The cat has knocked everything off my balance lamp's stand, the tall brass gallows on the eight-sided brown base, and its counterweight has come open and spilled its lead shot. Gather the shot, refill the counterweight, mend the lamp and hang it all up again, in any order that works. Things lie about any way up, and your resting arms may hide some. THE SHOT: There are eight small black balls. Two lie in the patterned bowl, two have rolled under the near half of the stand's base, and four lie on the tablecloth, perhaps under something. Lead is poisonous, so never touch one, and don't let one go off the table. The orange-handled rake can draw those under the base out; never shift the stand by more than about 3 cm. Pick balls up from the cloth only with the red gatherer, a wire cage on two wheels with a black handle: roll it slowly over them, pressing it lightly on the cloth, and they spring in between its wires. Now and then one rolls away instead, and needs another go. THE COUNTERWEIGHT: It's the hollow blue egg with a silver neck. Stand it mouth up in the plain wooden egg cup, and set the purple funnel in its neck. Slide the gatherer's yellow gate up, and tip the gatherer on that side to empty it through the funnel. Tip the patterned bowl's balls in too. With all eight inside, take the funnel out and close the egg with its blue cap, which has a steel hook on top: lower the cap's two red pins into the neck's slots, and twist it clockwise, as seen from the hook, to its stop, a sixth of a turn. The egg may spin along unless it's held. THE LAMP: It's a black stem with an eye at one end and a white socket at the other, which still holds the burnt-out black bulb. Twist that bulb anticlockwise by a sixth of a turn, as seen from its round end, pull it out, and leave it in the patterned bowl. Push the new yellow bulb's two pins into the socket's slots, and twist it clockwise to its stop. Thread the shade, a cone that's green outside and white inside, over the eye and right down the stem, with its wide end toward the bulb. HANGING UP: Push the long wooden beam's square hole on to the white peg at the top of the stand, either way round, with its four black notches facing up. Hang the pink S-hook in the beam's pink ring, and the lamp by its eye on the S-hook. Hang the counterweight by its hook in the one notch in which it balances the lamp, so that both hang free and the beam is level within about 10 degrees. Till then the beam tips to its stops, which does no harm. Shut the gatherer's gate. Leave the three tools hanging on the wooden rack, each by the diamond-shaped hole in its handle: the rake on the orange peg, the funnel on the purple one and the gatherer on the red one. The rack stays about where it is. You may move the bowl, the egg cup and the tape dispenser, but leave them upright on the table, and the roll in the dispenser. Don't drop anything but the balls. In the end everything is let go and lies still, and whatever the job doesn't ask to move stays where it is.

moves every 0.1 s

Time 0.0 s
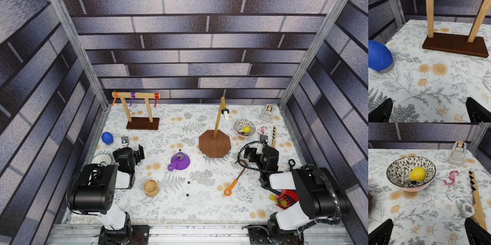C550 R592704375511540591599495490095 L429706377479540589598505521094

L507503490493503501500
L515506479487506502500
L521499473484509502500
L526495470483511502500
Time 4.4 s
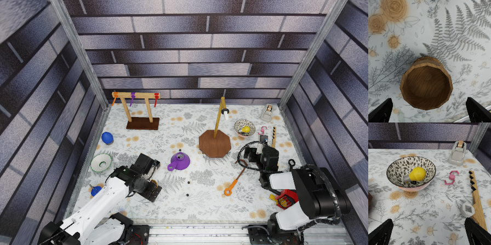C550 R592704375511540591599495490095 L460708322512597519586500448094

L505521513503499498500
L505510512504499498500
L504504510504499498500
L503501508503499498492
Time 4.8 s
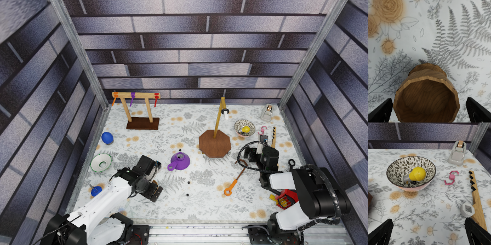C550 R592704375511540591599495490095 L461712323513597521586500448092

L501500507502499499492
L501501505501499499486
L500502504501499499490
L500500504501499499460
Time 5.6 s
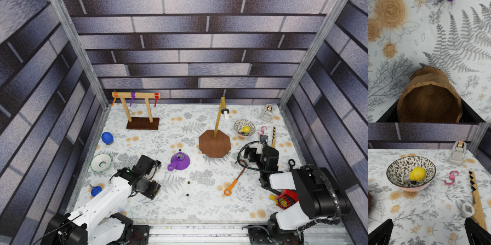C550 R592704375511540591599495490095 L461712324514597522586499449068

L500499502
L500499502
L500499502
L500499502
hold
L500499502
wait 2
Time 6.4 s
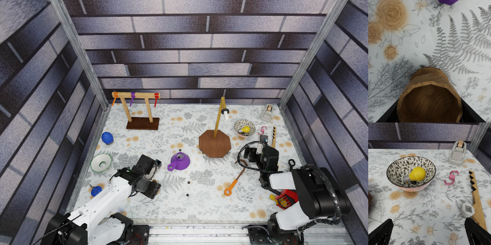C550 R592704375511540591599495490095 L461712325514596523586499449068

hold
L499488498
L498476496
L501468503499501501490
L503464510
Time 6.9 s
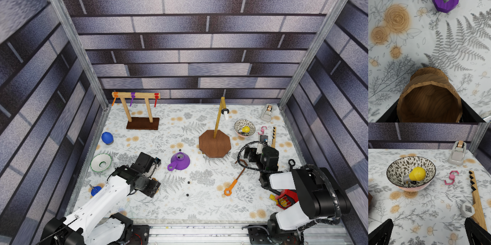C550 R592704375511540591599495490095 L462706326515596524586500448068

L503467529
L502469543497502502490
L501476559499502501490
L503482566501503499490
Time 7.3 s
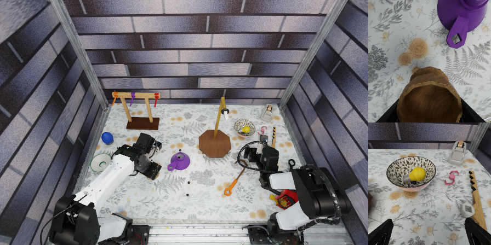C550 R592704375511540591599495490095 L462697342512597523587501450068

L503498558501503499490
L505509552502502498490
L508523532501502498490
L509531518
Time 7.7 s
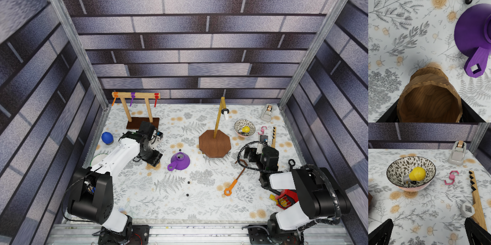C550 R592704375511540591599495490095 L461702356511597522586501450068

L509530509501502498490
L507530503
L505523502
L505518500500501498490
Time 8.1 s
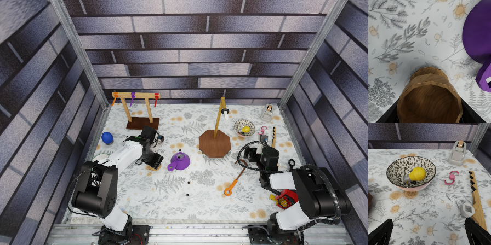C550 R592704375511540591599495490095 L462711357511597522586501450068

L505510500
L505506500
L504504499499501498522
L504504498498501499522
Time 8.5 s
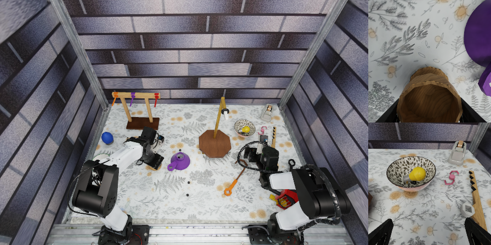C550 R592704375511540591599495490095 L462712358512597523586502449079

L504504497498501499520
L504504497
L503503497
L503502497
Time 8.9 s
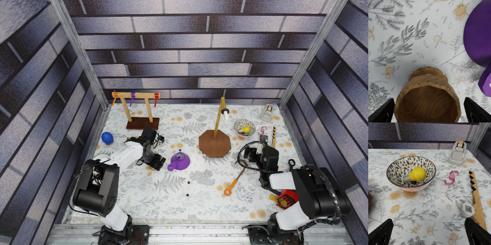C550 R592704375511540591599495490095 L462713357512597522586501449089

L502501498
L502501498
L501501498
hold
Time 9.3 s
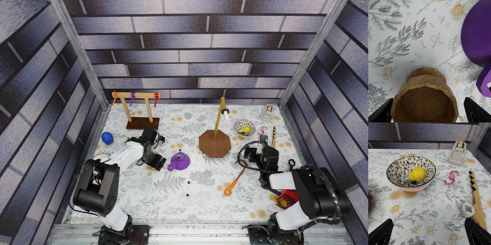C550 R592704375511540591599495490095 L463713357513597521586500449089

hold
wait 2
L497487496
L495474492
L492464493500498500500
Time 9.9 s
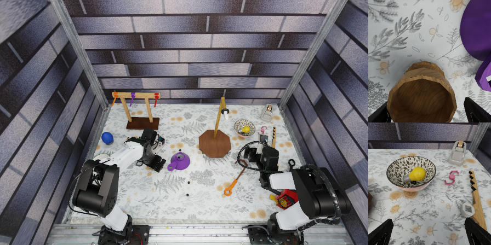C550 R592704375511540591599495490095 L462712354512598518586499449089

L490454499504496500500
L477454507507488500500
L463458510508479500500
L444460516509471500500
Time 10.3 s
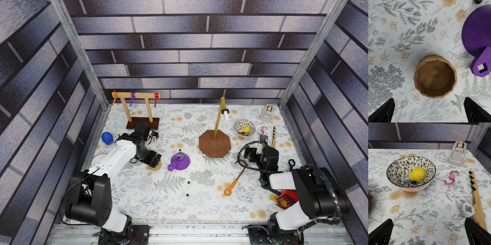C550 R592704375511540591599495490095 L456701356511597524591500458089

L435459521511467500500
L427463528513466501500
L425468532513467501500
L423474534513468502500
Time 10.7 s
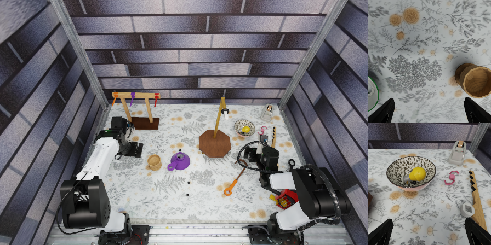C550 R592704375511540591599495490095 L434693362502594534600501492089

L422478538514469502500
L422486542514469503500
L422491545514469504500
L432497549514471504500
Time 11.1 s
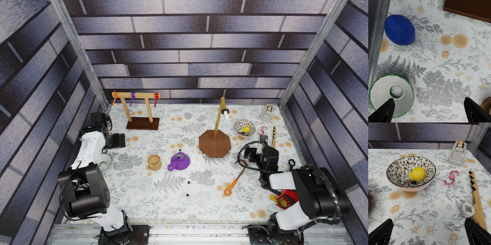C550 R592704375511540591599495490095 L411693372490591539597501523089

L439501551515473504500
L454506546513478504500
L463508542511483503500
L472506532509488503500
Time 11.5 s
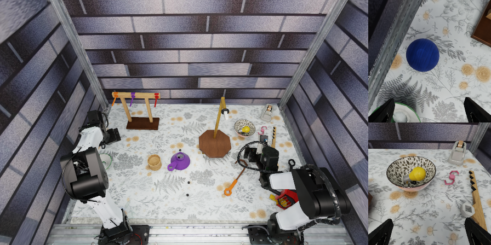C550 R592704375511540591599495490095 L401701383483590541592499540089

L477503525508492504500
L481495516507494504500
L484490513506495504500
L485489510505495504500
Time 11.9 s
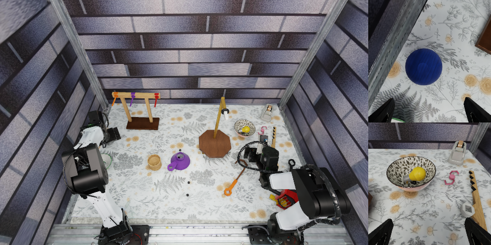C550 R592704375511540591599495490095 L399704386482589543591498542089

L486489508505495504500
L486489508504496504500
L486489508504496504500
L488490507504497503500
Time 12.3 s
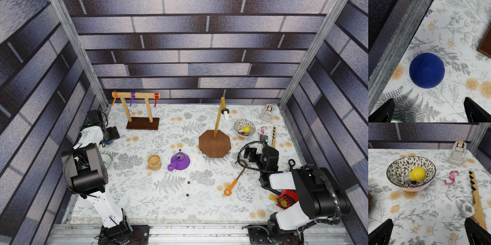C550 R592704375511540591599495490095 L397702388480587544590499544089

L492493505503498503500
L496498502
hold
hold
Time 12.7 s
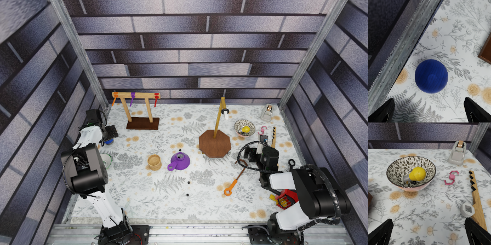C550 R592704375511540591599495490095 L396701388477586545589500545089

hold
hold
L498508507501500500500
L495515514
L493525519
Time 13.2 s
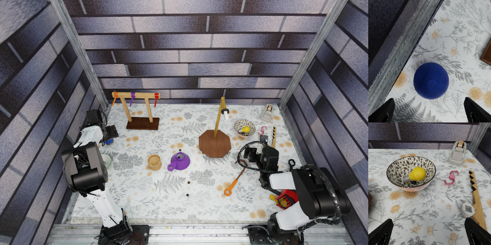C550 R592704375511540591599495490095 L395704391477586545589500545089

L492529520
L494524516
L495517513
L496507509
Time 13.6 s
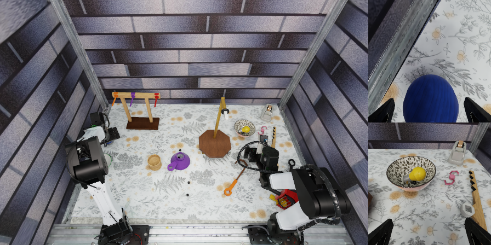C550 R592704375511540591599495490095 L393713394477587545589500545089

L497502506
L498500504501501500490
L499500502500501500490
L499501501500501500485
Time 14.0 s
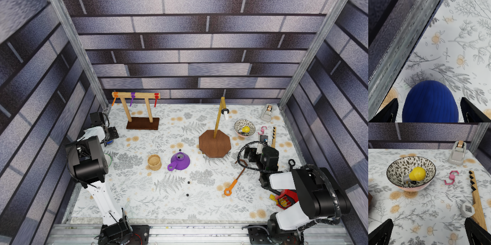C550 R592704375511540591599495490095 L393713396477586546589500546078

L500502500499501500490
L501502499499500500460
L501502499499500499460
L501501498500500499460
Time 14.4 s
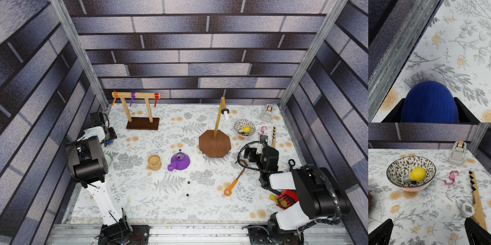C550 R592704375511540591599495490095 L393713396477586546589500546060

L501501499500500500460
L501501499499500500460
L501501498
L501501498
L501501498
L501501498
L501501498
hold
L501501498
L501501499
hold
hold
hold
L500501498
L500501498
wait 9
R491495506502500505500 L501487497
R482491511503500510500 L502473495499500499490
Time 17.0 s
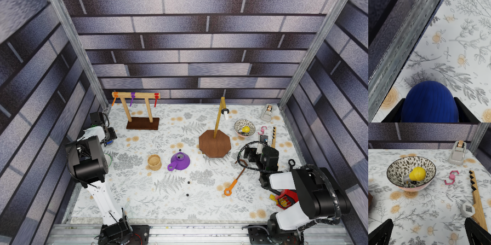C550 R591704375511540591599497490095 L393713395477587544589500546060

R463479518507498518500 L507462497502499496490
R449469524510497524500 L513451502506498493490
R439462521512495530500 L529441506515494485490
R436460516511495533500 L544436508521490477490
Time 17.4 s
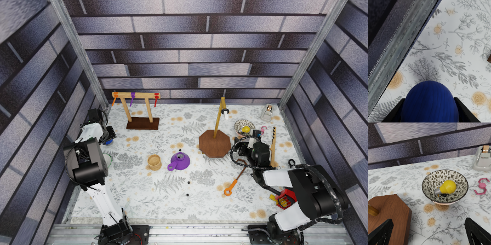C550 R574696381495532594598519499095 L396705391481589541586495550060

R434461507510492537500 L561434509524488469490
R432459501509490539500 L574437511523489463490
R435461495508488540500 L581443513520490459490
R436461491507487540500 L583447514518490457490
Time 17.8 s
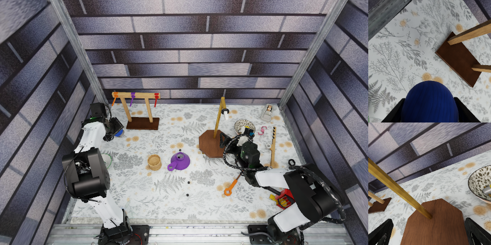C550 R552687380475521594585551511095 L416690392502584555573462557060

R440461488505485540500 L585452513514491456490
R442460485504483540500 L586454513511492455490
R444459485502482540500 L586454512508493454490
R445460485500481539500 L586453511506495454490
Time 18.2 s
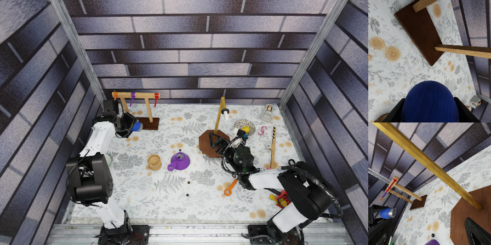C550 R534680375454507589559578524095 L440683394527577558547437562060

R444462488498479538495 L587451506503496454490
R445463490497477537495 L587449503500498454490
R443466495495476536500 L583449497498500457490
R442468498494475534500 L577449493496502459490
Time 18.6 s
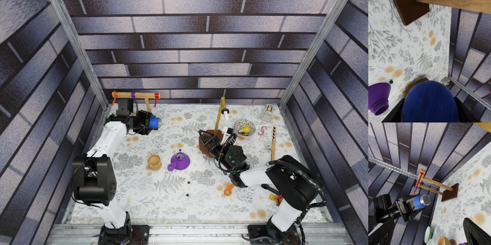C550 R517673373437494577524593527091 L465676393552567554518430570060

R440473505493475531500 L565451491496503464490
R441477509492475528500 L556452490497504468490
R449482514494480522500 L540457492501504476490
R457485516496484517500 L530461493504505482490
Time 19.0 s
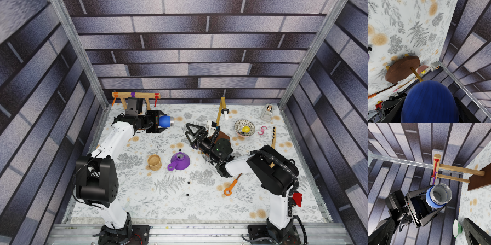C550 R500669379426482564494598521091 L479672390566558547501436577060

R469486513498490511500 L520465496507504487490
R476487510500494507500 L514469497508504490490
R485491504500496503500 L512472498509504492490
R490497501 L510472498509505493490
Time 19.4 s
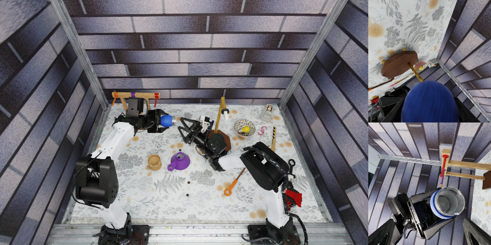C550 R494665382424475560485597521091 L481670390568556547497438578060

R493502500 L510472498509505494490
R494504500 L510472498510505494490
R495503500 L509475499509504495490
R495502500 L507481500507503496490
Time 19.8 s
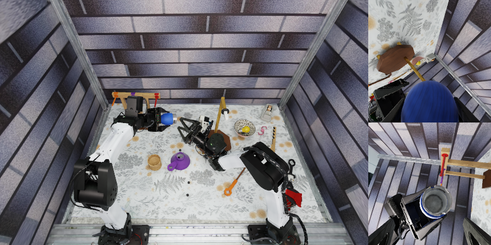C550 R494665382423476560485597520091 L483665389572551548497434575060

R495502500 L504491502504502498490
R496501500 L501499502
R498500500 L500502502
L499503502
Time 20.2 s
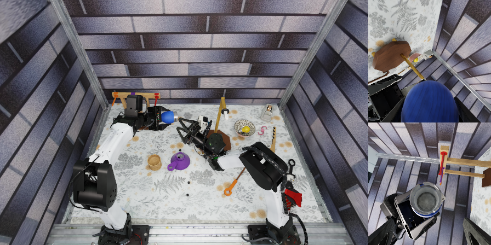C550 R492666382423477559486597519091 L484662389573548548497431573060

L499504501
L499504501
L499504501
L499504501
L499504501
L499504501
L499503501
L499503501
L499503501
L499503501
L499503501
hold
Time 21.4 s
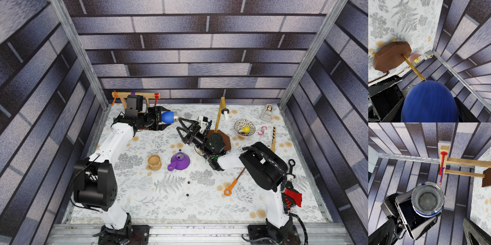C550 R492666382423477559486597519091 L484663389573548548497432573060

hold
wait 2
R494500506499500500500
R487500511498500499500
R480498516497500499500
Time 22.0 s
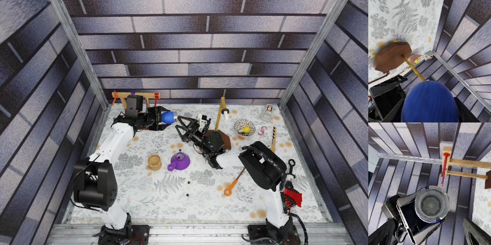C550 R490664385423475559485597520091 L484663389573549548497432573060

R476500517496500498500
R479502514496499498500
R483504511497500498500
R491507507497501498500
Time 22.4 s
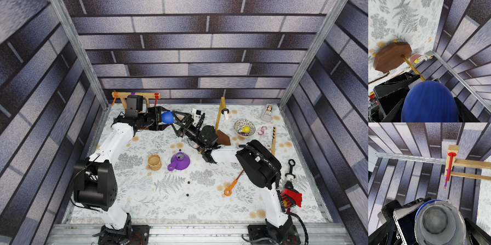C550 R484661389422475557484597520091 L484663389573549548497432573060

R495509504497501498500
R497508501498501498494
R498507501498501499494
R498505501499501499492
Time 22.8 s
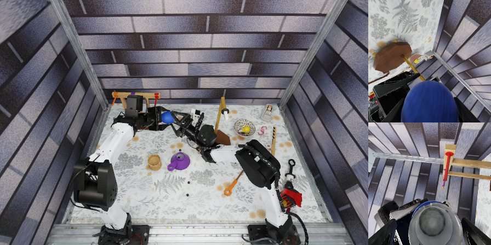C550 R484662389422477558485597519084 L484663389573549548497432573060

R498505502499501499494
R498504502499501499492
R499503502499501500494
R499501501500501500492
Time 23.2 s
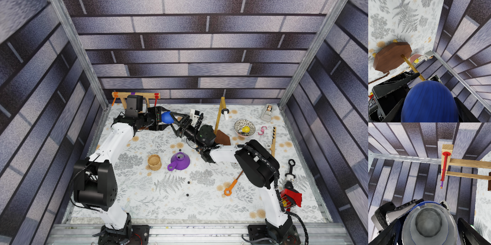C550 R483663390422478558486597518075 L484663389573549548497432573060

R499500501500500500495
R500498500501500500460
R501498500501500500460
R501499499501500500460
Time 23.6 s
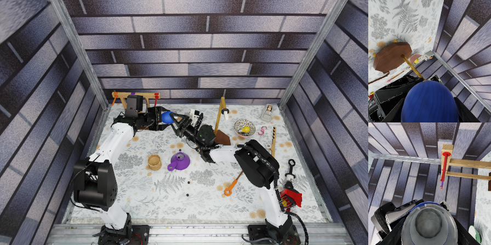C550 R483663390422478558486597518059 L484663389573549548497432573060

R501499499501500500460
R501499499501500500460
hold
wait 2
L500499500500500500522
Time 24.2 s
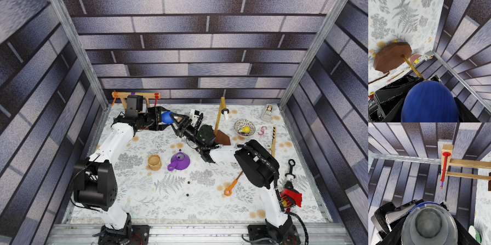C550 R483663390422478558486597518059 L484663389573549548497432573060

L500499500500500500522
L501499500500500500520
hold
hold
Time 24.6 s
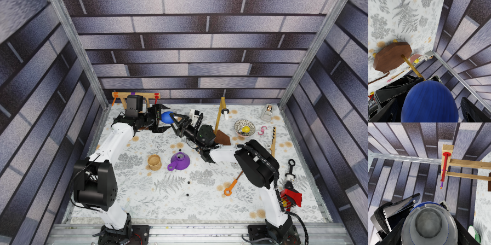C550 R483663390422478558486597518059 L484663389573549548497432573081

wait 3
R500498500
R500497500
R500497500
R500497500
R500497500
R500497500
R500498500
hold
hold
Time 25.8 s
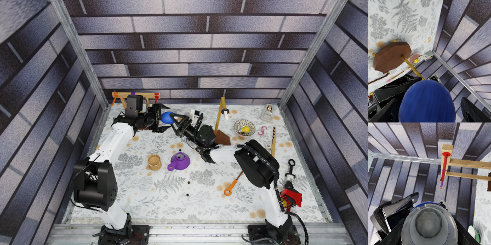C550 R483663390422478558486597518059 L484663389573549548497432573081

hold
L490496491500501500500
L481491483499502500500
L472483477501502502500
L467474473504503503500
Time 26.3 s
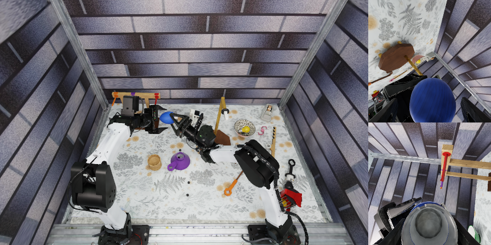C550 R483663390422478558486597518059 L478663387571551548498433575081

R493506492503498493490 L464478469510504512500
R486512484506497485490 L462487467514504522500
R475516475512495476490 L461495462516506530500
R467517467516493469490 L459501459516507536500
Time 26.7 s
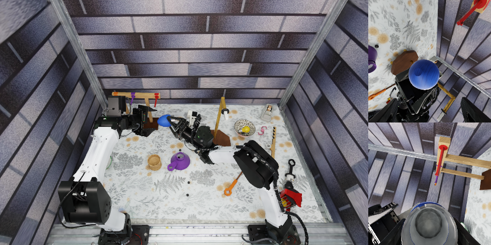C550 R479668386418485556498597524059 L467655379563556554513424563081

R467512465519490466490 L459509457514509539500
R471504467522489466490 L460515456512510541500
R476495471524488468490 L461520456510511541500
R479492473525487469490 L461521456509512542500
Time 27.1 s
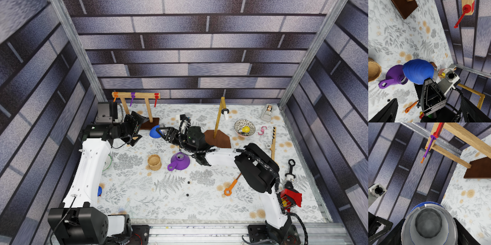C550 R469673377411505545525587541059 L456655367545567559546426549081

R482493473525485470490 L460521458507513542500
R484496472525484470490 L460520459506514543500
R488498473525482470490 L460522461503515543500
R491498472524481470490 L460523461501516543500
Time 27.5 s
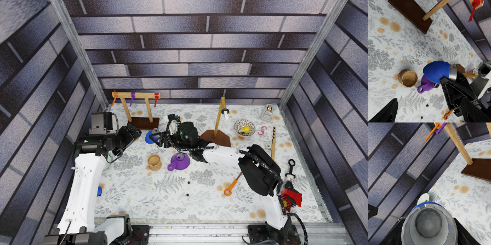C550 R463675371409522534540566564059 L446658356525575561577447535081

R494503473523479471490 L460523462499516543500
R496507473523478471490 L459523462498516542500
R499511472522477471490 L463521466497516539500
R501515472522476471490 L466518470496515535500
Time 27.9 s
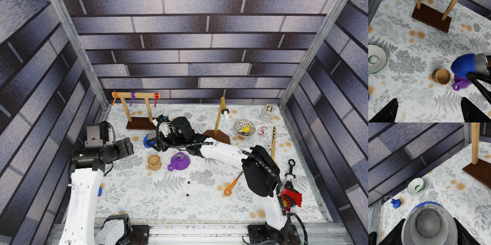C550 R460675366411539524539538584059 L436663346504580560596479521081

R504523474520476471490 L475515478496511526500
R506532476519476470490 L481513483496508518500
R508543478517476469490 L488511488497504511500
R510550480515476469490 L492509492497502507500
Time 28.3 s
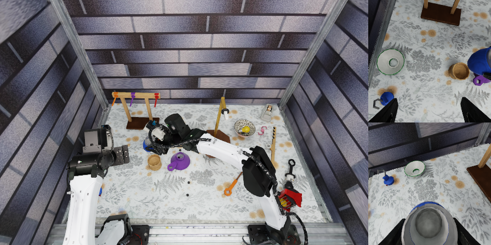C550 R460678361418555516525510596059 L431664342495581559599496513081

R509548483511480474490 L495508494498501504500
R508542486508484479490 L496508495498500502500
R508537489504490485490 L497508495
R507533491501494490490 L497508495
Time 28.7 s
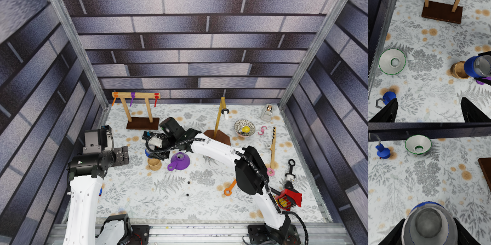C550 R460689359426567510512498599059 L431665342494581558599498512081

R506524493500497493490 L497506496
R505520493498498495490 L498502497
R504516494498499496490
R503514494498499496490
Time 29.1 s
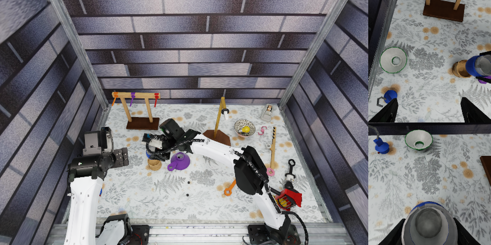C550 R461691359428568510511497599059 L430666341493581558599499513081

R503514494498499496490
R503513494497499496490
R503513494497499496490
R504512495497499497490
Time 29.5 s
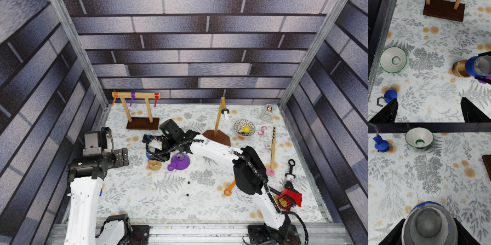C550 R461692358428569510510497599059 L430666341493582557599499513081

R504509496498499497490
R503504497
hold
R500498499
